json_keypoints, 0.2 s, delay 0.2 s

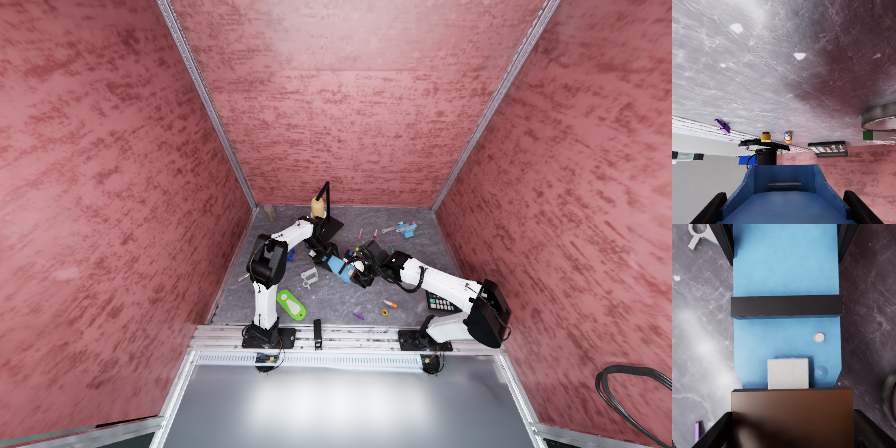R 221 -45 129, 24 40 -88, 86 -51 0, 67. L 278 57 107, -36 -61 -71, 86 -50 0, 68. Camera -130 52 873, 64 0 -77, 1 -100 1
{"right": {"points": [191.6, -93.4, 234.4, 183.1, -22.7, 128.3, 258.3, -67.0, 128.8]}, "left": {"points": [320.9, 130.4, 191.9, 316.1, 34.9, 107.1, 240.3, 79.1, 107.1]}}

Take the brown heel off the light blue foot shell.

{"right": {"points": [192.3, -92.6, 235.3, 202.2, -30.6, 130.5, 241.9, -53.8, 130.6]}, "left": {"points": [320.8, 130.5, 191.9, 298.5, 45.2, 107.1, 257.8, 68.9, 107.1]}}
